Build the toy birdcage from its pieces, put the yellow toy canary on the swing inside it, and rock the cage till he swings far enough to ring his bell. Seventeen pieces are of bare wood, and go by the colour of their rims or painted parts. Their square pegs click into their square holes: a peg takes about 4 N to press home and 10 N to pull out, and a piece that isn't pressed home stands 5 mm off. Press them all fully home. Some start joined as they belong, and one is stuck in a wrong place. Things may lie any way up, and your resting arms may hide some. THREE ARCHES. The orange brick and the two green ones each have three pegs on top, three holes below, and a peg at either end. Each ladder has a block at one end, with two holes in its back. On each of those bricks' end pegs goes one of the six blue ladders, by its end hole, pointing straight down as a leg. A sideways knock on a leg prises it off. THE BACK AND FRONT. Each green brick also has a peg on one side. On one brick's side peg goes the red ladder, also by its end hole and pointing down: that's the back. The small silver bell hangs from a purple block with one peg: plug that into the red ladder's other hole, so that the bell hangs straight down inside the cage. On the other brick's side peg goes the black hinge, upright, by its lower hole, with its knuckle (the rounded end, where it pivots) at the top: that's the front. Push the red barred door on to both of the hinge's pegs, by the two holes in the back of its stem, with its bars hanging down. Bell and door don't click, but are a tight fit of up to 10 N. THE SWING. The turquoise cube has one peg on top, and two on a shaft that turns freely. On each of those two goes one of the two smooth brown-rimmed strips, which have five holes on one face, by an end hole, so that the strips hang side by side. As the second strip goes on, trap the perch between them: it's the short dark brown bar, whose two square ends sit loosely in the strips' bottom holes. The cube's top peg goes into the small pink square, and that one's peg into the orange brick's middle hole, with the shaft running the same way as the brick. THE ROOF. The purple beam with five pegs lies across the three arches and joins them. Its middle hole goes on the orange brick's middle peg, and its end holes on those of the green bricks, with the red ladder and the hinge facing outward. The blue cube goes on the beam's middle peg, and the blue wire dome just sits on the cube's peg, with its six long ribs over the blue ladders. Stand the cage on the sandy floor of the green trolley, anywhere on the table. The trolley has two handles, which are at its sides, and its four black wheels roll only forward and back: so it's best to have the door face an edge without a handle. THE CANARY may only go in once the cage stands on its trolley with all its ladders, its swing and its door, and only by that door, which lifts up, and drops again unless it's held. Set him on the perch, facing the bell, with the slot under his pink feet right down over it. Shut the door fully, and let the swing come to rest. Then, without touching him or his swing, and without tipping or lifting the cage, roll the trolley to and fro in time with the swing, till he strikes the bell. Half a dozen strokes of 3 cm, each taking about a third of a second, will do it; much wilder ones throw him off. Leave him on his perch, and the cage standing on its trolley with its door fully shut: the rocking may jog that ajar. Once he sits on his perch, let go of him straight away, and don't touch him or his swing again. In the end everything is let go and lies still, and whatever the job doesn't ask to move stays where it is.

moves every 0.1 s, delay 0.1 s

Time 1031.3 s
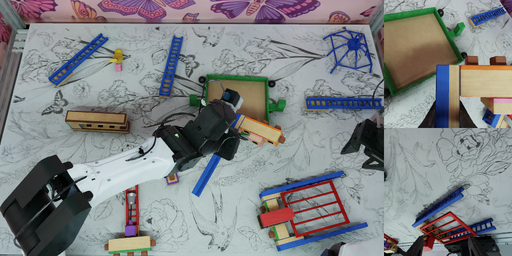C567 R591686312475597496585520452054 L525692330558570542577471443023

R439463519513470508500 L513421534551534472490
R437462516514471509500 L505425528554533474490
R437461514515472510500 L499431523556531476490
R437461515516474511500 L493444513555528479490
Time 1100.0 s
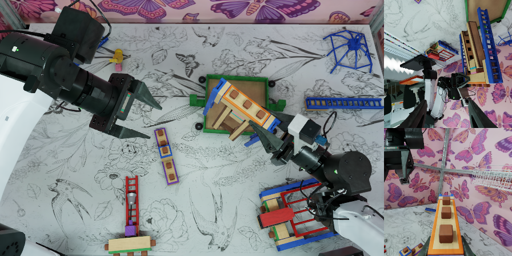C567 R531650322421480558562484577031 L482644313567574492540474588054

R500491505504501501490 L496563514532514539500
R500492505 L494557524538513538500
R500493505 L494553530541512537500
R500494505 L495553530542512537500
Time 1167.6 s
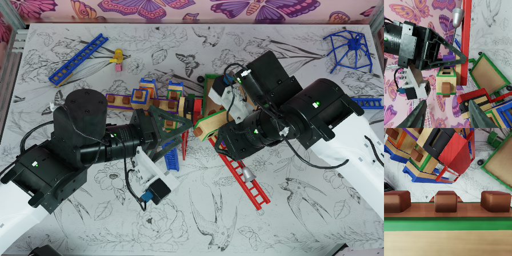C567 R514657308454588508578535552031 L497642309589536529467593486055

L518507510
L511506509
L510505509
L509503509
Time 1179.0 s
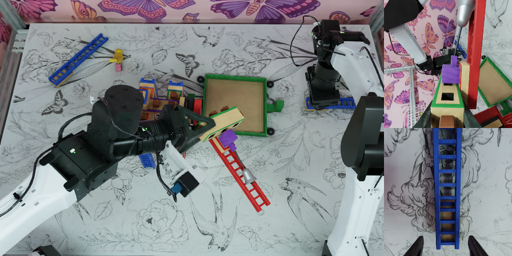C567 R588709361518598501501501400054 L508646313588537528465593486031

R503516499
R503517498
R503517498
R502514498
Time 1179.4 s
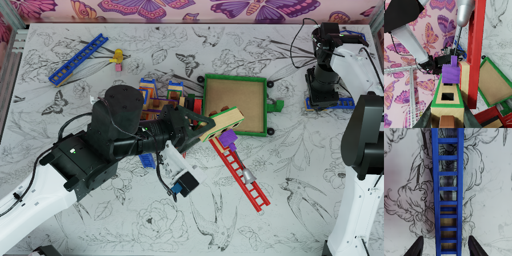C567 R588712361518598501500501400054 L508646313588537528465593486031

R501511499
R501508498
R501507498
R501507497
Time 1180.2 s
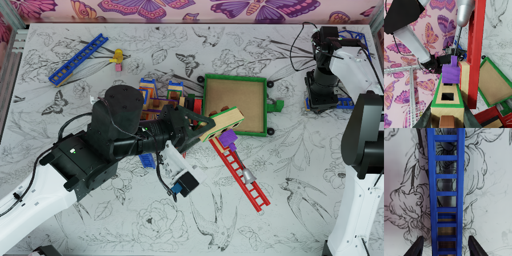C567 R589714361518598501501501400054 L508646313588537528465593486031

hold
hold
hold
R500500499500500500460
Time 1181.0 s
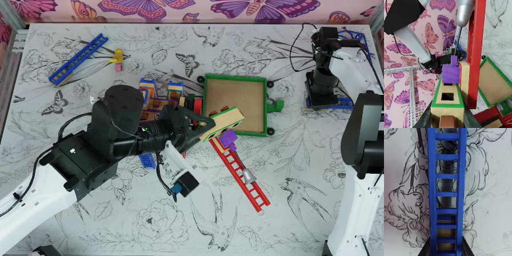C567 R589715361518598501502501400031 L508646313588537528465593486031

R500500500500500500470
R500500500
R499499500
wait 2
R500495500 L498496500492497495490
R500490500 L496491501484495490490
R494475501504498503490 L493485501473493484490
R489461503508497505490 L491478501465492479490
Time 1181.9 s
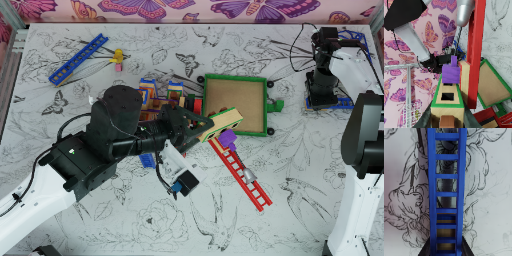C567 R589715361518598501502500400031 L507646313588537528469592477031

R474449507520492512490 L491474499460492476490
R462440510531487517490 L492472497457493474490
R454436509539482521490 L493472495456495474490
R448436515546479522490 L492473494454496475490
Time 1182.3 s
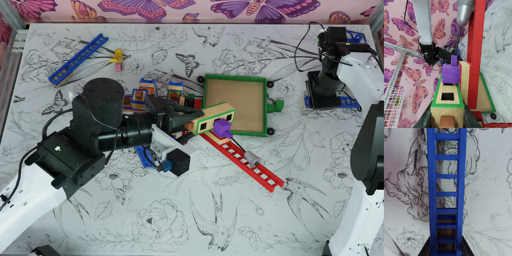C567 R583706357507599514507513401031 L503641314592530526491581441031

R444436513549476521490 L491473493453497476490
R443435509550474520490 L490473493453498476490
R445431501552472518490 L489473492453499477490
R446427495554470516490 L489474491452500478490
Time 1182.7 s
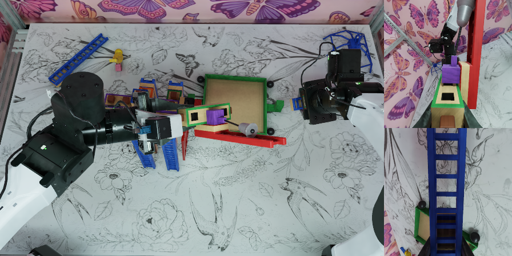C567 R570695351483587547518550415031 L500634314595521522510546412031

R448426486555469514490 L488475490452501480490
R448424480556469512490 L488475489452503480490
R449423473556469510490 L487477489451504482490
R450422466557469508490 L487478488451505483490
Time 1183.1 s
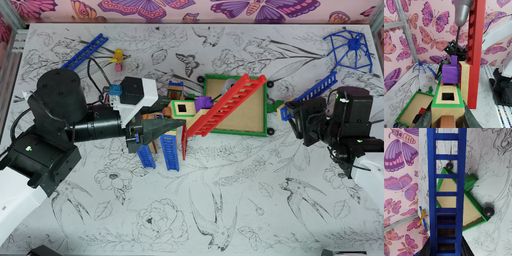C567 R557684341458559570527581448031 L495628312598512517517498402031

R453421461557469507490 L487480488454505485490
R456421456557470506490 L488481487458505487490
R458418454557471506490 L490484488465505490490
R459415451556471506490 L492485490470505492490
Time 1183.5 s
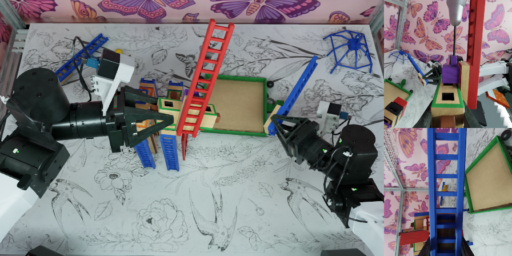C567 R544672328436525573529596493031 L491623310599505511513453413031

R460408456554473507490 L495490494480504494490
R462404459551475508490 L497493497489503496490
R464402464547478510490 L499495498496502498490
R466401467543479511490 L499495499
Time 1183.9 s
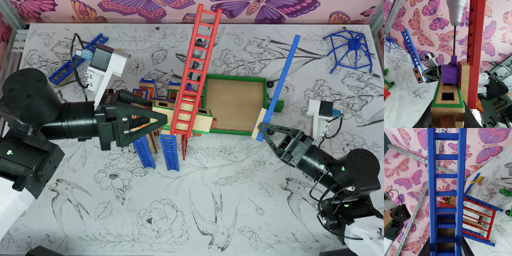C567 R532655318419494558519591537031 L489621308600503507507434425031

R467401468540481513490 L499496501
R468404466538482514490 L499496501
R469426471529487512490 L499496501
R471447480520492509490 L500496501
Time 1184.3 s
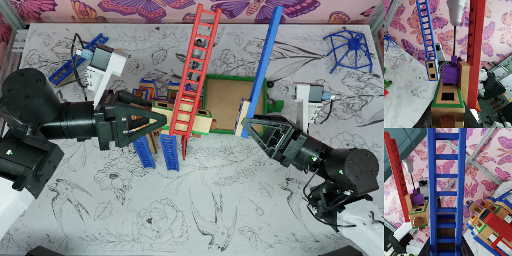C567 R520633312411472536502576564031 L489621307600503507507433426031

R483464487513498506490 L500497501
R494472493511501505490 L500497501
R502476496509503505490 L500498501
R503476496509502504490 L500498501
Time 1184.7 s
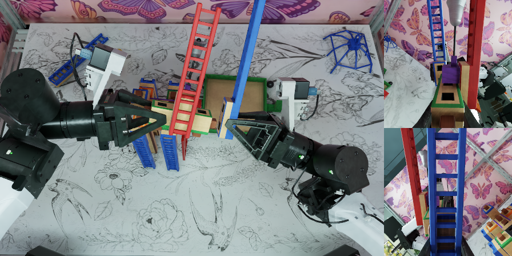C567 R514628309410467529496572570031 L489620307600502507506434425031

R502477495509501504490
R502477494508501504490
R502480494507500504490
R502485494506500503490
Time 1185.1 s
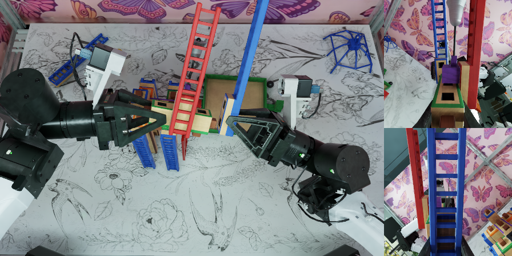C567 R514625309411465529496570572031 L489620307600502507506434425031

R502490495504500502490
R501494496503500501490
R500497497
hold
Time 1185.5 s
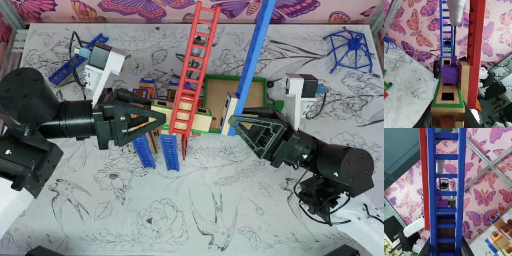C567 R514622308412462527495566575031 L489620307600502507506435425031

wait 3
R497500500
R494500499
R494500499
R496502501
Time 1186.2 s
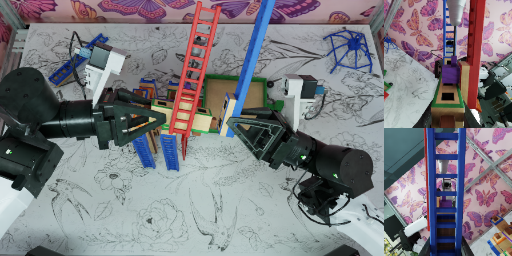C567 R513621307412461526494565576031 L489620308600502507506435425031

R499503503
R499503503
R499503502
R499503502
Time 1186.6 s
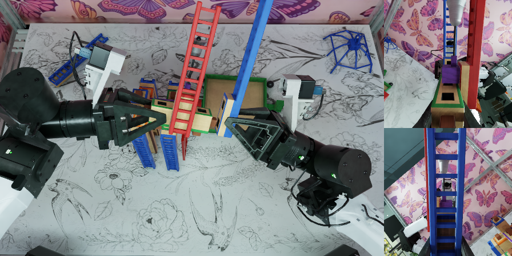C567 R513621307412461527495565576031 L489620308600502507506435425031

R499502501
hold
hold
hold
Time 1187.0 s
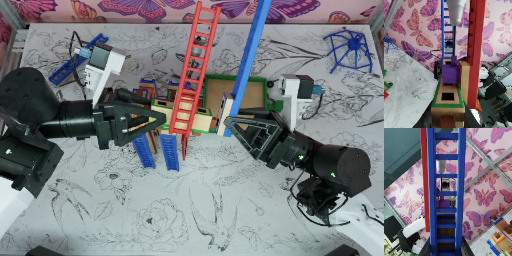C567 R512622307412462527495566575031 L489620308600502507506435425031

hold
hold
R499500500501500500490
R498500500
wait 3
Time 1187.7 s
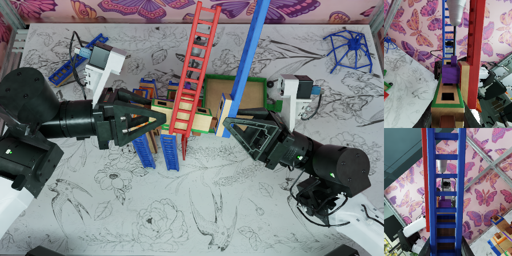C567 R512622307411462527495565576031 L489620308600502507506435425031

hold
hold
hold
hold
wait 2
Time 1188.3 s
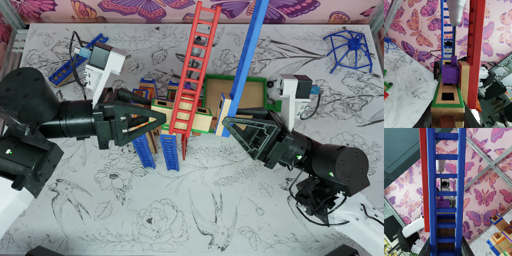C567 R512622308411462527495566575031 L489620308600502507506435425031

hold
R499499500
R498499500
R498499500
hold
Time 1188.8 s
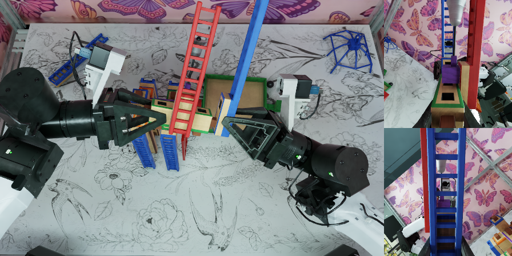C567 R511622307412462527495565576031 L489620308600502507506435425031

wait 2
R498500500 L502501499
R497500500 L504502499499501500490
R494501498500498499490 L507506495497503501490
R492502495499496498490 L508509493496505501490
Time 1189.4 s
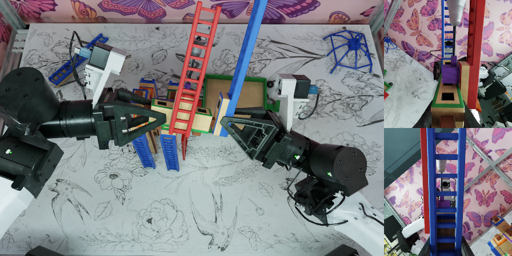C567 R511622308412462527495565576031 L489620308600502506506435425031

R491503493499495497490 L509511491495506501490
R490504492499494497490 L510513489494507502490
R491504492499494497490 L510512489494507502490
R493504493499495497490 L508512491494506502490
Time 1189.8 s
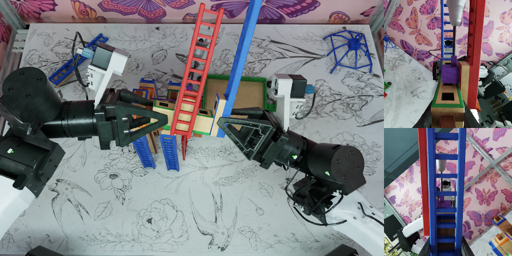C567 R510622307411462526495565575031 L489620307600502505505434425031

R493504494499495498490 L508512491494506502490
R494504494499495498490 L508512491494506502490
R497502497500497499490 L505508495496503501490
R499501500500499500490 L503504498498501500490
R501500502500501500490 L501502501500499500490
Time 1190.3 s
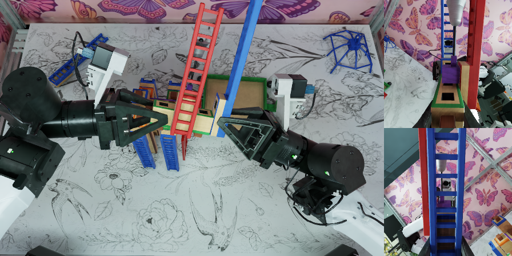C567 R510622307411462526495565576031 L489620307600502505505434425031

R503499503500502501490 L500500503501498500490
R504499503 L499498504502497499490
R506498504500503501490 L498496506503495499490
R506498504500503501490 L498496506503496499490
R505498504500503501490 L498496505503496499490
R505498504500503501490 L498496505503496499490
R504499503500502501490 L499498503502497499490
R502500501500501500490 L501500501500499500490
R502500501 L501500501
R502500501
R502500501
R502500501
R502500501
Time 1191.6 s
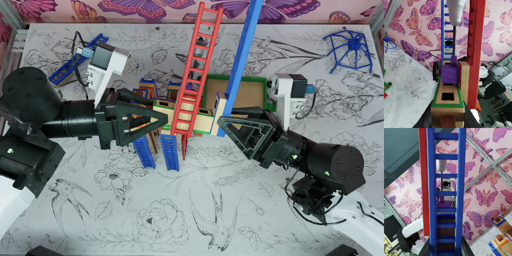C567 R510622308412462527495565576031 L490620308600502506506434425031

hold
hold
hold
L500501500500500500524
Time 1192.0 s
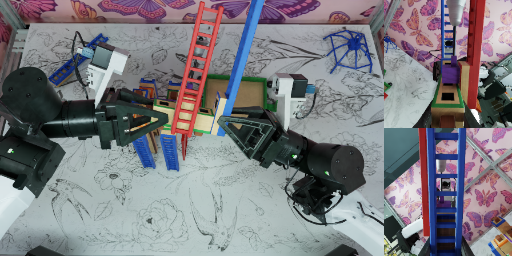C567 R510622308412462527495565576031 L490620308600502506506434425031

L500501500500500500524
L500501500500500500522
hold
R501498498
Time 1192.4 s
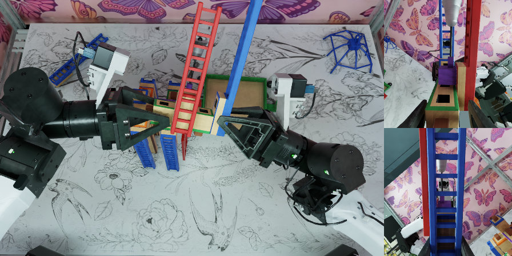C567 R510622308411463528496566575031 L490620307600502506506434425054

R501498498
R501498498
R501498499
R501498498
R501498498
R501498499
hold
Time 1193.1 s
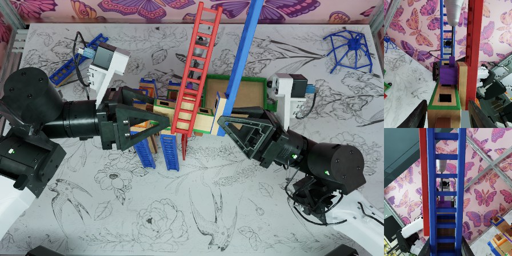C567 R510622308411462527495565576031 L490620307600502506506434425054

hold
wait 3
L494501500
L487501499
L480501502499497500500
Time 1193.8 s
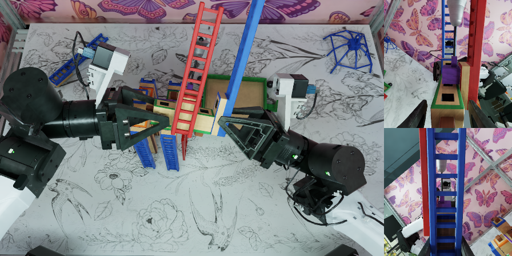C567 R510621307412462527495565576031 L489620308600502507506435425054

L476499503498496501500
L477497505496493501500
L479496509494491501500
L478496516494488502500
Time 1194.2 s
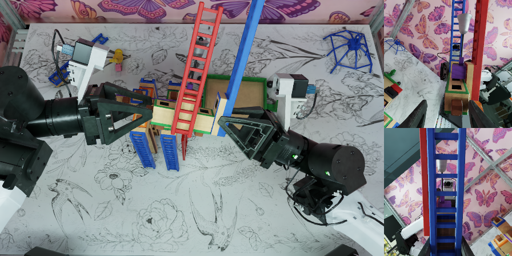C567 R510621307412462527495565576031 L482620311599502514512434426054

L477494523493485502500
L474496537496482505500
L472501550498480508500
L469512561498479511500
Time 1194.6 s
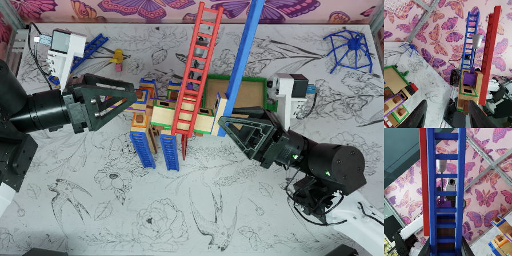C567 R510621307412462527495565576031 L475619320596506528524431431054

L468520563498480514500
L467525560499482516500
L466525558501484518500
L464529554501486519500
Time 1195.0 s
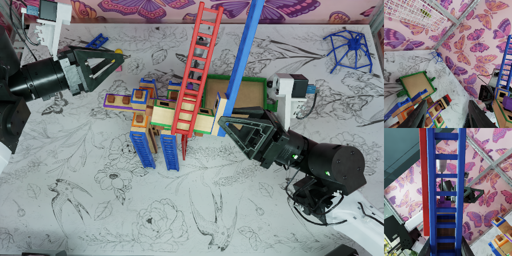C567 R510621307412462527495565576031 L466624340586518547546435440054

L462532552501487521500
L461536548500489522500
L460538546499491523500
L459541542498493523500
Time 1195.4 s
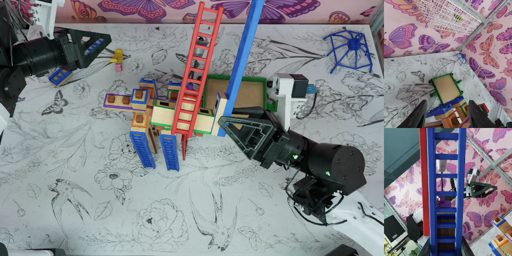C567 R510621307412462527495565576031 L455635358574533558565446447054

L457544539497494523500
L456549533496496523500
L456550530495498524500
L455552526494500524500
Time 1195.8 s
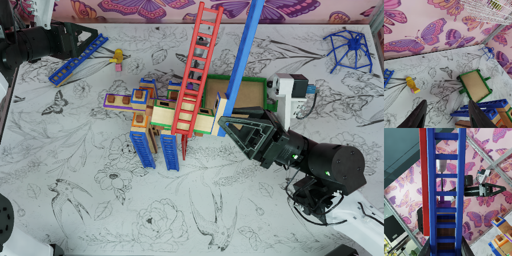C567 R510621307412462527495565576031 L442648372562549562579461452054

L455552523493501524500
L454555517492502523500
L454557513490504523500
L454559508489505522500
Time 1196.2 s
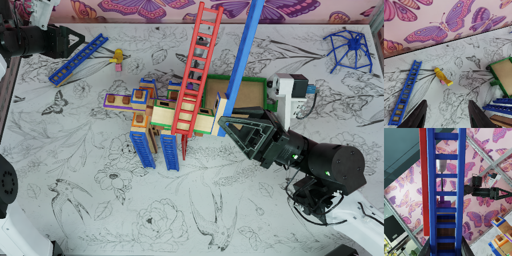C567 R510621307412462527495565576031 L428665381548564559586478454054

L454559505488507521500
L455561499487508520500
L456561496486509519500
L458561490485511518500
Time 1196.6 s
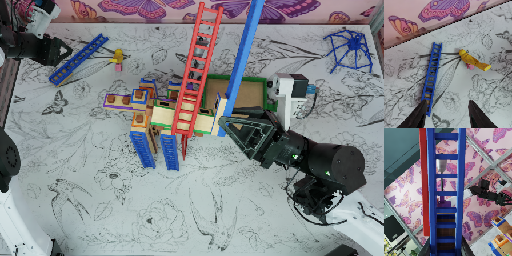C567 R510621307412462527495565576031 L414682386536578551586492450054

L459561487484512517500
L473555489486510512500
L487550493489507508500
L498533494492505503500
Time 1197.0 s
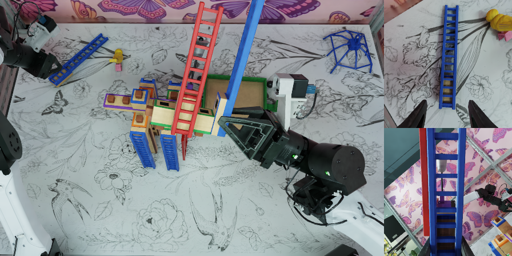C567 R510621307412462527495565576031 L402700385527588539582500443054

L501517495495503501500
L502506496497502500500
L502502497
L503502497
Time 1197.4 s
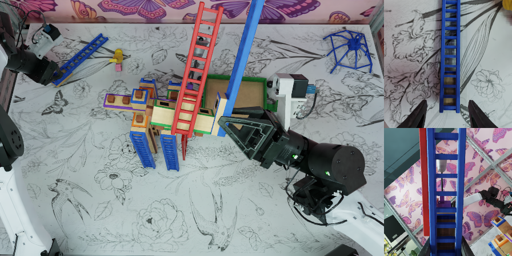C567 R510621307412462527495565576031 L401706384525590535581501441054

L503502497
L503503497497500499500
L503505496497500499500
L503505496497500499500
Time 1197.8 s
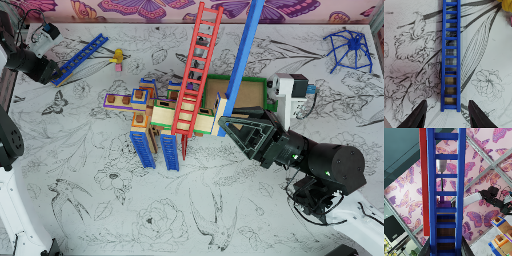C567 R510621307412462527495565576031 L401705385525590535581501441054

L503505497
L502503498
hold
hold
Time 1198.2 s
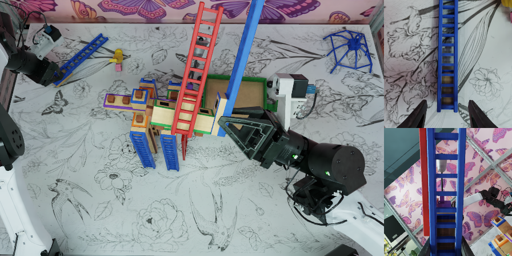C567 R510621307412462527495565576031 L401706384526591533581499441054

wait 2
L502507504
L504514507
L505518509
L505518510
L503514510
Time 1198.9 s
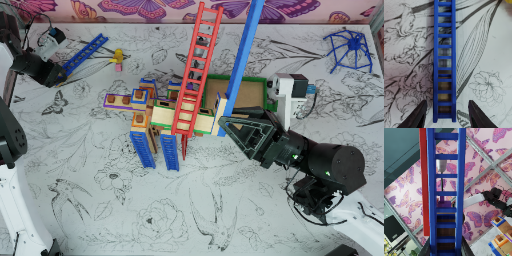C567 R510621307412462527495565576031 L403711384526591531580498440054

L500507509
L499505509503499500500
L499505508
L500507508
